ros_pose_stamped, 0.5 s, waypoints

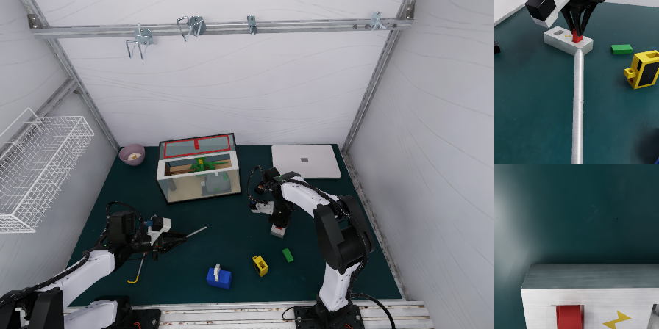R 296 -186 52, 0 -1 -100, 92 -40 0, 12. L 213 145 125, 24 -93 -26, -97 -25 0, 16. Camera -129 -75 856, 67 0 -74, -2 -100 -2
right_pose: {position: {x: 0.2959, y: -0.1860, z: 0.0517}, orientation: {x: 0.837, y: 0.547, z: -0.004, w: 0.005}}
right_gripper: {position: 0.0116}
left_pose: {position: {x: 0.2133, y: 0.1450, z: 0.1245}, orientation: {x: 0.629, y: -0.487, z: 0.478, w: 0.373}}
left_gripper: {position: 0.0159}

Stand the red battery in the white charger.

right_pose: {position: {x: 0.2952, y: -0.1860, z: 0.0529}, orientation: {x: 0.837, y: 0.547, z: -0.005, w: 0.004}}
right_gripper: {position: 0.0269}
left_gripper: {position: 0.0000}
